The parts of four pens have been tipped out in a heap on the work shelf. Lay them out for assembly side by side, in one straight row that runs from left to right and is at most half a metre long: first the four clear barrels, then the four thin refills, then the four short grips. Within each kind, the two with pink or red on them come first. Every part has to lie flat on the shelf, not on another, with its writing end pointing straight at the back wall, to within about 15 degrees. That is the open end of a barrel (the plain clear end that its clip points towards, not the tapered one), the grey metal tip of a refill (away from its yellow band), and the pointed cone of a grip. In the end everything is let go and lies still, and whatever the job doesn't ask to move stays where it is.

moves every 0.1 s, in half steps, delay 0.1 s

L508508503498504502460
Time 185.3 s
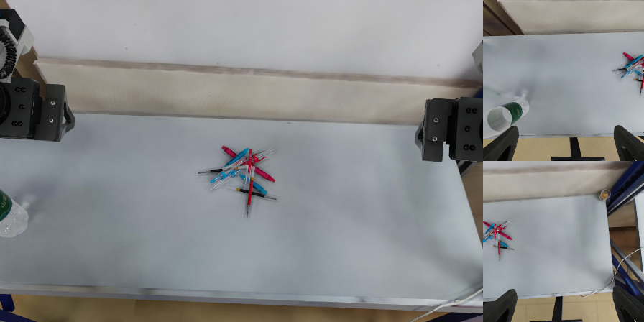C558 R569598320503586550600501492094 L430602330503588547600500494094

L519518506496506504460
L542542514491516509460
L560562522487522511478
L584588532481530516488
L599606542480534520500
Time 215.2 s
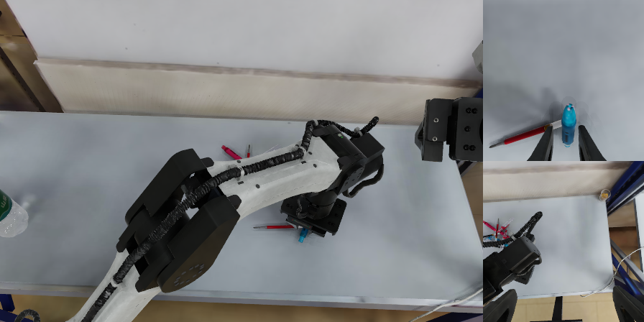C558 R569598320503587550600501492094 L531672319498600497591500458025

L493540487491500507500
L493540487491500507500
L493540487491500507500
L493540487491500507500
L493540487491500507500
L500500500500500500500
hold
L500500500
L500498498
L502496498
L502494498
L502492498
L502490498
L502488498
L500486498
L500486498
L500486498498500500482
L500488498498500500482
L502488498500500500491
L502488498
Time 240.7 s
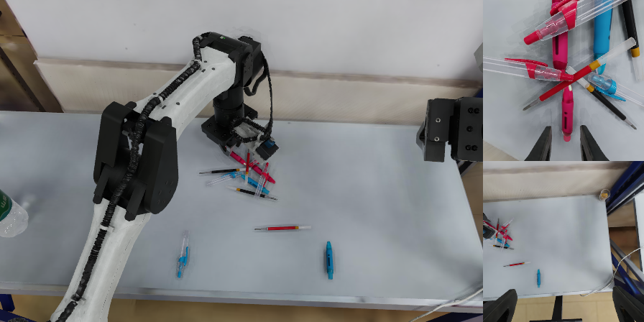C558 R569598320503587550600501492094 L495671364501600492434495425028

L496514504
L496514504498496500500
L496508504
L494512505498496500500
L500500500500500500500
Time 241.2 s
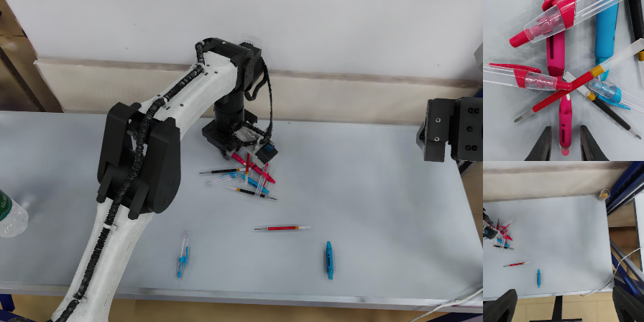C558 R569598320503587550600501492094 L495673364501600490434493425028

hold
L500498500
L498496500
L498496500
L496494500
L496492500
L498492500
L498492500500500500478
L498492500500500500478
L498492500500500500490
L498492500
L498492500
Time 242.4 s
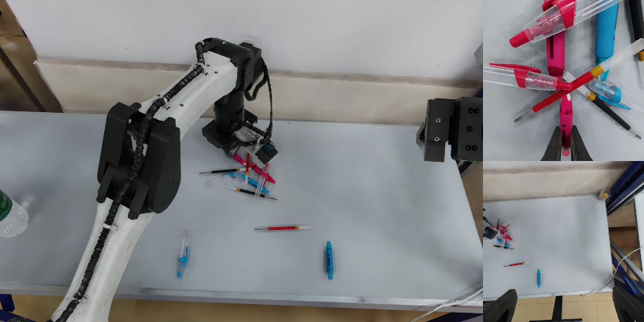C558 R569598320503587550600501492094 L495673364501600490434493425010

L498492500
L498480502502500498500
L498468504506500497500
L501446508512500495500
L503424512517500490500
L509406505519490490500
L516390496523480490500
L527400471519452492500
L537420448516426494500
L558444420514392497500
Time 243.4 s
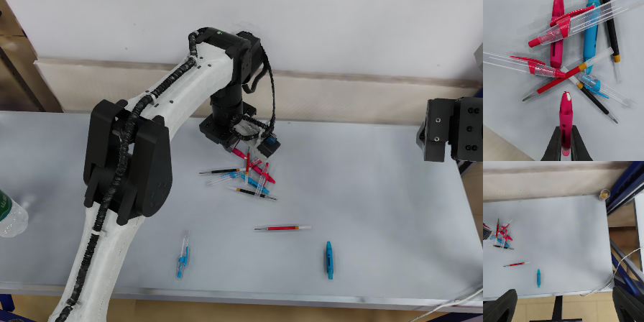C558 R569598320503587550600501492094 L495663359502600494446496416010

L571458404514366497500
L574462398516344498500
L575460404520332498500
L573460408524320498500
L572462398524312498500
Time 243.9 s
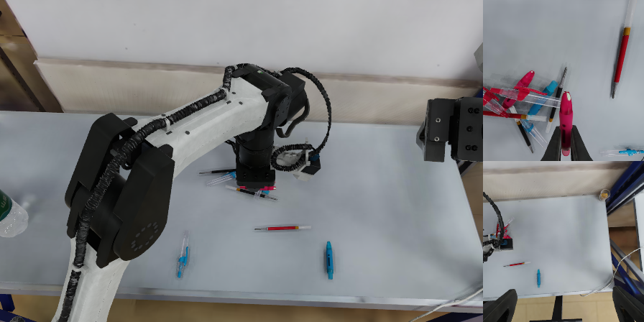C558 R569598320503587550600501492094 L508662333499600493516493402010

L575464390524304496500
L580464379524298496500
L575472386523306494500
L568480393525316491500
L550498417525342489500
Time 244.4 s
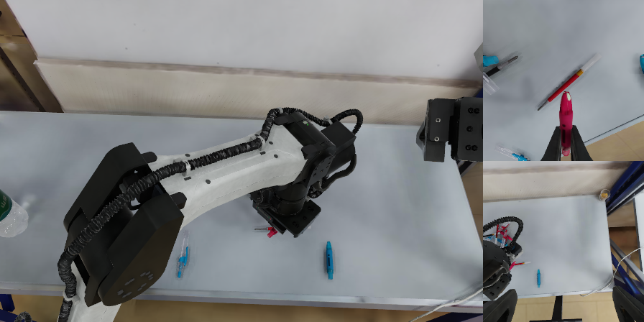C558 R569598320503587550600501492094 L518662314497600496577500437010

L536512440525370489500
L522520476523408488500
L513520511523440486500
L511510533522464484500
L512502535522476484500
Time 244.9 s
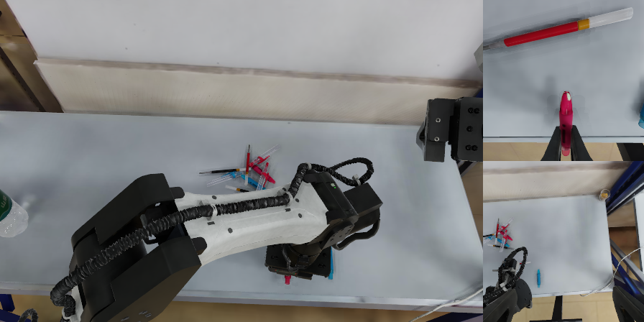C558 R569598320503587550600501492094 L521671298494600497599506488010

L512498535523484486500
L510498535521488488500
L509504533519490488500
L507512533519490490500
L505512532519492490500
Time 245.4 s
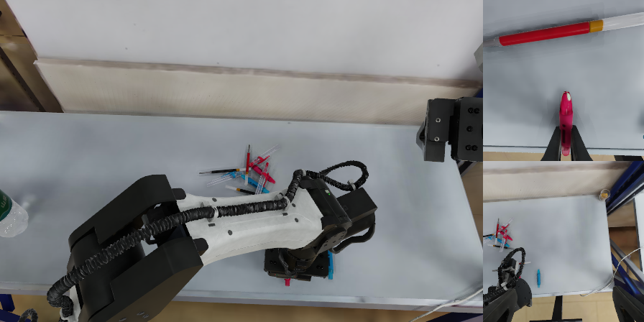C558 R569598320503587550600501492094 L521673299496600499600504491010

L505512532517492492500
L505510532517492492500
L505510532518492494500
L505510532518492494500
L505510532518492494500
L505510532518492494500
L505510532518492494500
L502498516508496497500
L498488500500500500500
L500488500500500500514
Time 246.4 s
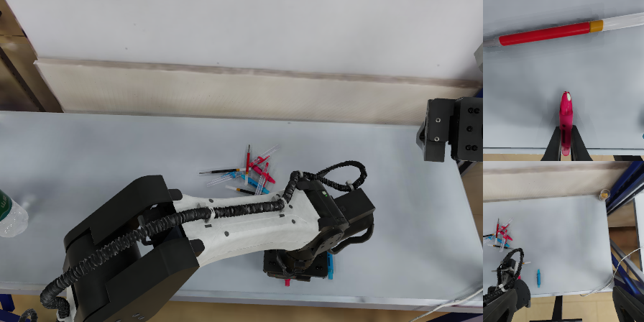C558 R569598320503587550600501492094 L521673299497600499600503491010

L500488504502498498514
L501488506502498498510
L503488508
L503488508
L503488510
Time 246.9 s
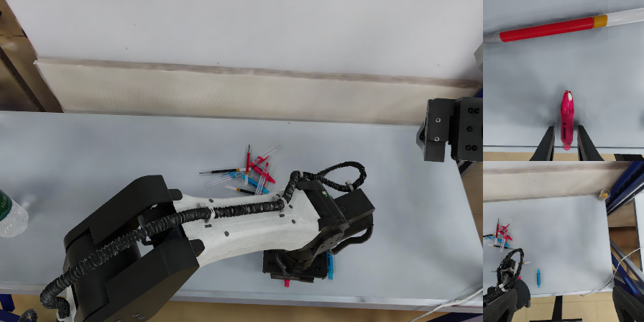C558 R569598320503587550600501492094 L521673298496600498600503491023

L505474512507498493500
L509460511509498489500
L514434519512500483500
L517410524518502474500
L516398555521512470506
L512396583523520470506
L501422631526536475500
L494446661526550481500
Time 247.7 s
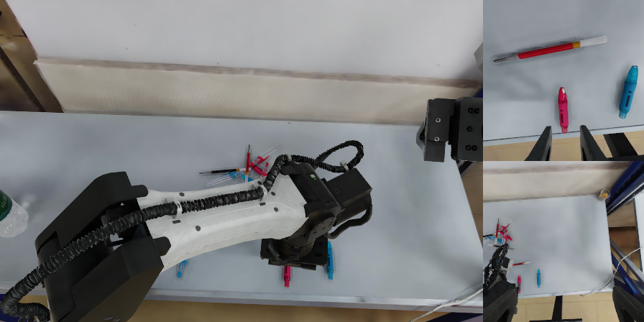C558 R569598320503587550600501492094 L521663307507600503598494484028

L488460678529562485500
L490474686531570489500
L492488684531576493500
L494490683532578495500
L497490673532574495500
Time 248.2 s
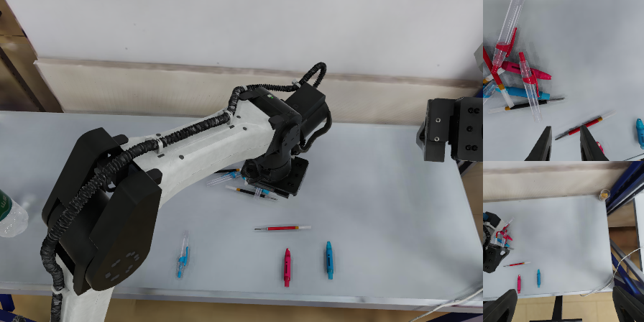C558 R569598320503587550600501492094 L517660338514598511589492454028

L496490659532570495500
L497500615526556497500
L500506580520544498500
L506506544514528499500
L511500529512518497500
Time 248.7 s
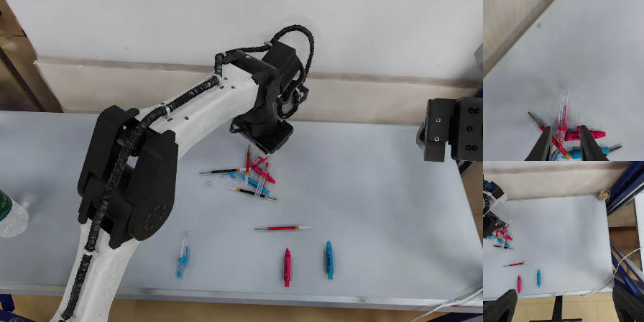C558 R569598320503587550600501492094 L514664363519597515567499426028

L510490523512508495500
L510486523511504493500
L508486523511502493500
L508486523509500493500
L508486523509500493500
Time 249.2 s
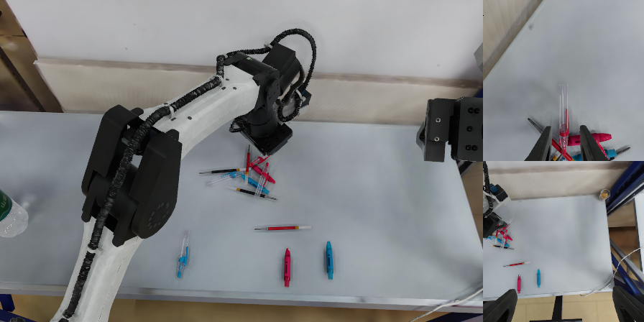C558 R569598320503587550600501492094 L514665362518597515564500423028

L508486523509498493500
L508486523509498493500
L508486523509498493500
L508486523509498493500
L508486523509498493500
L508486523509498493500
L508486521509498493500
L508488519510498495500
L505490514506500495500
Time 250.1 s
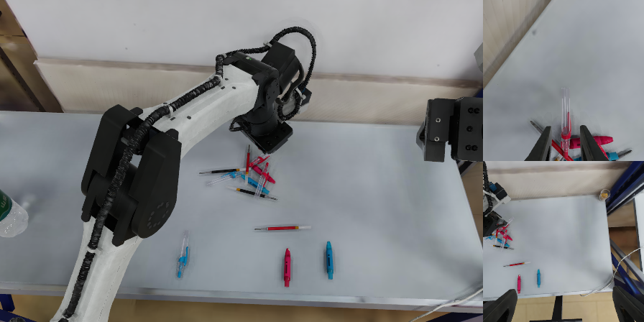C558 R569598320503587550600501492094 L515665364520596517564500423028

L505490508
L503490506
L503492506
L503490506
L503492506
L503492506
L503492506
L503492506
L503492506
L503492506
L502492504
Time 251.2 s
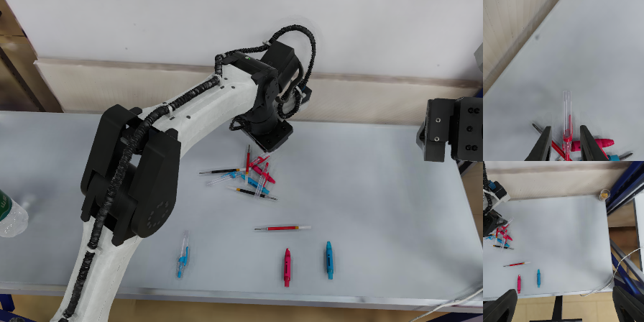C558 R569598320503587550600501492094 L515664365521596518564500423028

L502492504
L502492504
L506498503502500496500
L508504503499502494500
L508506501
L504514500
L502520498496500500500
